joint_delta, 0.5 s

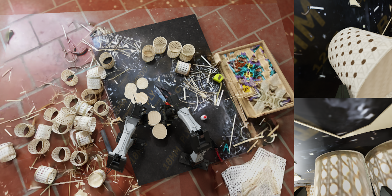R joints 39 109 74 -50 -33 106, 221 67 67, -29 47 -83, -90 -44 7, 89. L joints -1 52 35 -58 20 -27, 165 168 90, 23 -35 -91, 34 -85 41, 0. Camera -30 97 1423, 25 8 -96, 29 -96 0

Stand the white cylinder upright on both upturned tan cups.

R431475540418497415501 L529488545448452539500
